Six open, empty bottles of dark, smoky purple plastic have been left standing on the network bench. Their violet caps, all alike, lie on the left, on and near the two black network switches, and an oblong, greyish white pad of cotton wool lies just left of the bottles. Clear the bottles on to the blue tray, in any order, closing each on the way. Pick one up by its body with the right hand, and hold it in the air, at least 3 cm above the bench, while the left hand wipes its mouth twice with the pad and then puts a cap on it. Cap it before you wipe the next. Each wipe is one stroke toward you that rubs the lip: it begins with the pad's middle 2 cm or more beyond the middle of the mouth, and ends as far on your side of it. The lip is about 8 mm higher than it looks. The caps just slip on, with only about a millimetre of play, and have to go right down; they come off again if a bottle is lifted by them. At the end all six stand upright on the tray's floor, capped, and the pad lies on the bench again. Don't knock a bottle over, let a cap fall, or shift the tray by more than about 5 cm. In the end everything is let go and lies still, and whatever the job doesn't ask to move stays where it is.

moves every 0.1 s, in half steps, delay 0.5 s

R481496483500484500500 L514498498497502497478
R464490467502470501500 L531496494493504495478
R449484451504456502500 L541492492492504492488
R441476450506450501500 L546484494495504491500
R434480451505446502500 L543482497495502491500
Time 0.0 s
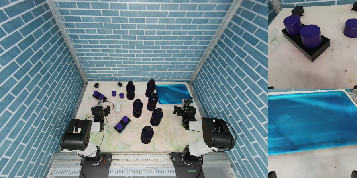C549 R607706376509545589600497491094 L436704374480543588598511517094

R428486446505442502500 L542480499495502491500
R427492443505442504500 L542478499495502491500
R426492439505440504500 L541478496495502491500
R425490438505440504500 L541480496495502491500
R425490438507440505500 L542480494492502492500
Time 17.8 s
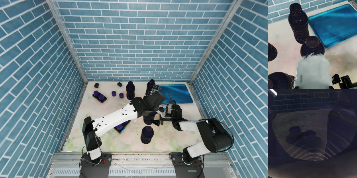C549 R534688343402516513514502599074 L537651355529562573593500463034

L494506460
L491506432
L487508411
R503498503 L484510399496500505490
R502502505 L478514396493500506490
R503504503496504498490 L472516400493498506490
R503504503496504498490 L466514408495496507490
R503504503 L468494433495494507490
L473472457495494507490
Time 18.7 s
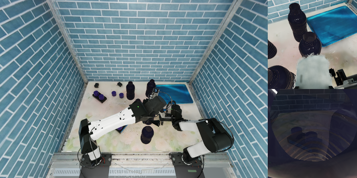C549 R534687342402515512512499599074 L536649347531559575593499463034

L479444493496494505490
R502506496 L489418519499494502490
R500514489495498498490 L502420554503494497490
R501516487495498498490 L505438577504494495490
R501516487495498498490 L505466592504496500490
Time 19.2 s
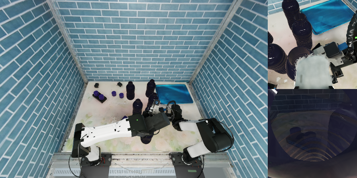C549 R534687343402515513513500599074 L535650328532561572592499460034

R501516487495498498490 L514476592
R500516489495498498490 L523476591507502494490
R500512491 L527470591509504491490
R501508494 L531470593512504488490
R502506496 L533470589514504484490
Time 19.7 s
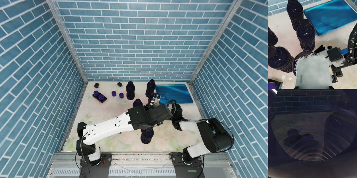C549 R534686344402514514514498599074 L534642334528565571593500463034

L530466566514502484490
L529470548514502484490
L526474536515502485490
L520480524516500483490
L514488513513498486490
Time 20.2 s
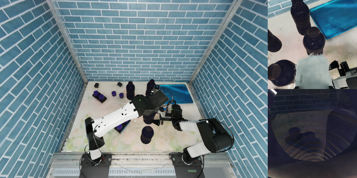C549 R534687343402515514514501599074 L534647350524569568593504463034

L508480506513498486490
R498486505508500501490 L505472504513498486490
R497484507508500501490 L502476501512498488490
R497484507508500501490 L502480496509498489490
R497484507508500501490 L502482496508498492490
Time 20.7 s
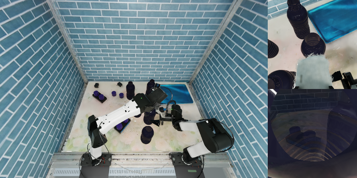C549 R534689342402516513514503599074 L537652356526568568592504461034

R497484507507500503490 L502488495507498494490
R499484508505500502490 L501492494506498496490
R499484508505500502490 L501492494504498495490
R497484507505500502490 L502492495
R498486505 L502494495
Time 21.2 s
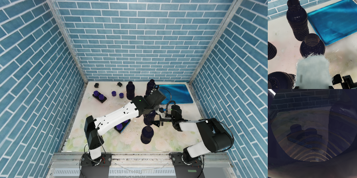C549 R535690342402517513514504599074 L537653356528565570592501462034

R498490504 L503498493
R501492503 L503500493
R499492502 L503500493
R499492502 L503500493
R499492502 L501500494
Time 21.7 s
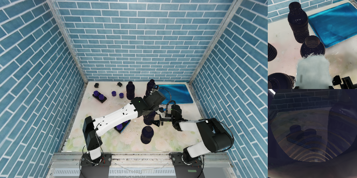C549 R534689342402517513514503599074 L537652356529563572593500463034

R499494502 L502502495
R500496500 L502504496
L502506496
L502506496
L497506477
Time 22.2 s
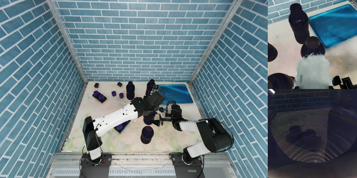C549 R534689343402517513514502599074 L537651356528562573593500464034

L493506456
L488508429
L482512411496502505490
R502506505496504498490 L480516406493502506490
R502510505493506497490 L477522404492500508490
R502510505493506497490 L470522410494496508490
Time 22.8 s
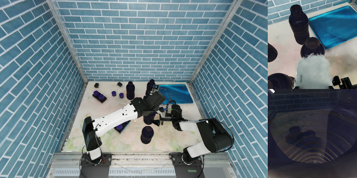C549 R534688343402516513513501599074 L537650355529561574593500464034

R503510503493504497490 L466520413494494508490
R502510501492502499490 L468492440494494508490
R501510498494500499490 L471466467494494508490
R501510498494500499490 L454456490495494507490
R502514495 L443450505499494502490
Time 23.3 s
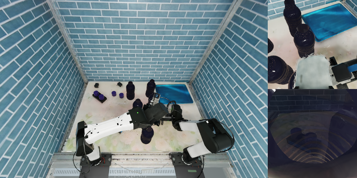C549 R534687342402515512512498599074 L536649337533559574592498461034

R502520490493498495490 L427458522503494497490
R502520490495498496490 L415456534506494492490
R502520490495498496490 L410470550507494490490
R501516492 L420482557509496491490
R501514492 L437490558509498489490
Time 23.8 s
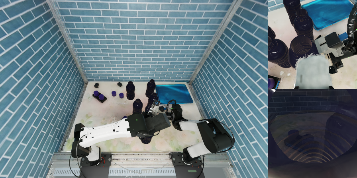C549 R534685344402514514514498599074 L532648326529565570592502460034

R501512492 L450492559510500487490
R501510494 L455490561511502485490
R500508496 L459488563514502484490
R501504498 L463490564514502484490
L466492566516502483490
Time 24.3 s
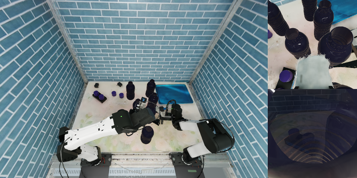C549 R534686344402515514514499599074 L514650331525568569593504463034

L470492568516502483490
L471492570518504484490
L474492574520504485490
L476490575522504486490
L479492576523504484490
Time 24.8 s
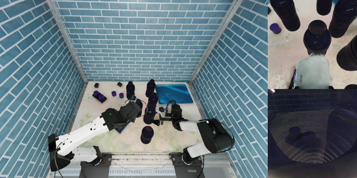C549 R534687343402516513513500599074 L500660339522571567594504465034

L482492580524504485490
L483490582526504485490
L484494585526506485490
L483500587527506488490
L483504587526506490490
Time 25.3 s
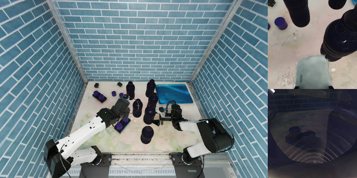C549 R534688343402516513513500599074 L490671349522573565594502466034

L483504587526506490490
L484500589528506491490
L483500589530504491490
L483504589530504491490
L480506590530504491490
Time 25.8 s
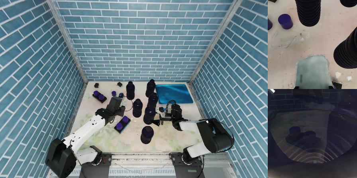C549 R534688343402516513513500599074 L482683358523573565594499467034

L477504591532504492490
L479508587531504494490
L482512584533506495490
L484512580533506495490
L487518573533504495490
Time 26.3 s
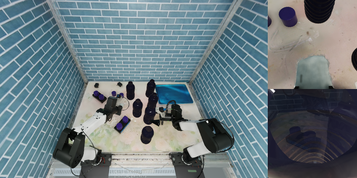C549 R534688343402516513513500599074 L476696366525573563594497466034

L492520568533502495490
L495506561532502497490
L496488557532500497490
L492494542524500500490
L491492535520498500536
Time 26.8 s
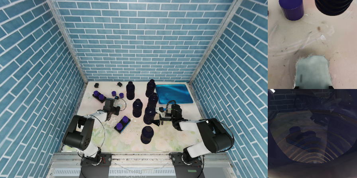C549 R534688343402516513513500599074 L471711373527573563593496464034

L489492530514498502536
L487490525510496502529
L487478529514496502500
L487478529514496502500
L487478529513496501500
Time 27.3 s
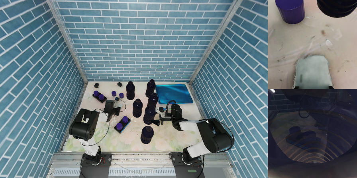C549 R534688343402516513513500599074 L472717378531566568592497462036

L490478528513496501500
L491456520513498501500
L494434513511498500500
L492408512509500500500
L490388513509500500500
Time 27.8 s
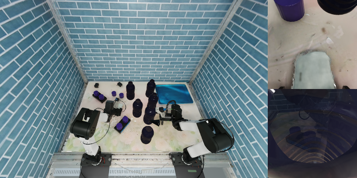C549 R534688343402516513513500599074 L472719378531567568592497462068

L480402530504504500500
L473432541497508501500
L467466551488512501500
L469486554485514504500
L472504558483518503500
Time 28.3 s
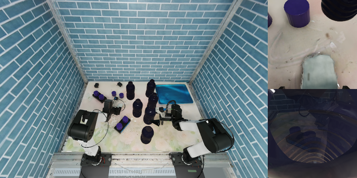C549 R534688343402516513513500599074 L470712379529564571593499463068

L476510555483520503500
L477506551486520502500
L488500532489516500500
L494498524490514498500
L497498521492514499500
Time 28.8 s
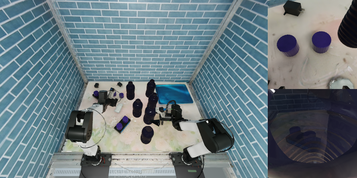C549 R534688343402516513513500599074 L461700392528564571593501462068

L495498526492512499500
L493498521494510499500
L495496515495510498500
L500494511495510498500
L501492512495508496500
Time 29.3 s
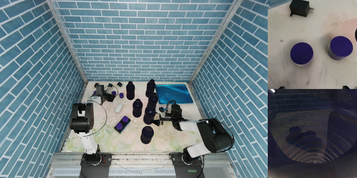C549 R534688343402516513513500599074 L455702402531569565590501456068

L501492512495508496500
L501492512495508496500
L502494510495506496500
L505492504497506497500
L509492500497506497500
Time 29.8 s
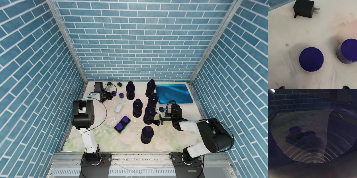C549 R534688343402516513513500599074 L452703407532571563588501453068

L510490498497506497500
L509488500498504495500
L509488500498504495500
L509490500
L506490501
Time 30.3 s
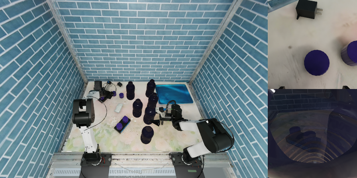C549 R534688343402516513513500599074 L451704410533572561588501452068

L504496500
hold
hold
hold
hold
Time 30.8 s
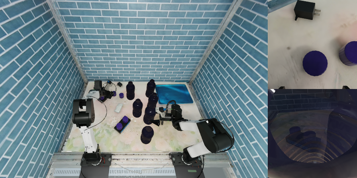C549 R534688343402516513513500599074 L451703410535572560587500451068

hold
hold
L508516517
L517532530
L517532530
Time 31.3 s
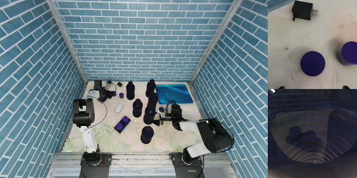C549 R534688343402516513513500599074 L452703409536572559587498450068

L518532528
L518520528505498502500
L516514533510498502500
L510506526509496504500
L507508523507496503500
L506510520505496502500
L506512520505496502500
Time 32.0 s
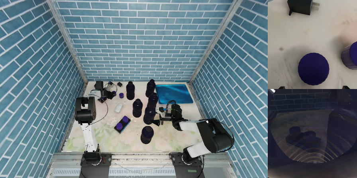C549 R534688343402516513513500599074 L453710412537574557586496450068

L507510518505496502500
L507508518505498502500
L507508518505498502500
L505508518507498503500
L505506513505496502500
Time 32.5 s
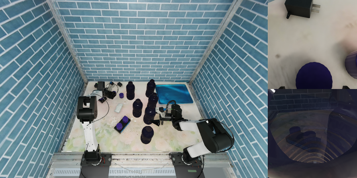C549 R534688343402516513513500599074 L455713415537573558586496449068

L504504511505496504500
L503502508
L504502506
L504502506
L504502506
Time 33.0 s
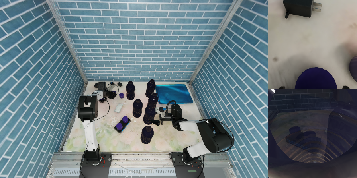C549 R534688343402516513513500599074 L456715417537572558586497449068

L503502503
L502504501
L498506499
L499508497
L500508496
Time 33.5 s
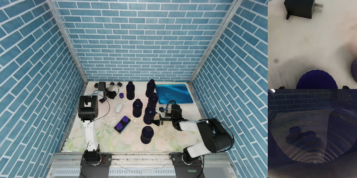C549 R534688343402516513513500599074 L456715417536572559587498450068

L501506494
L501506494
L500504496
hold
hold
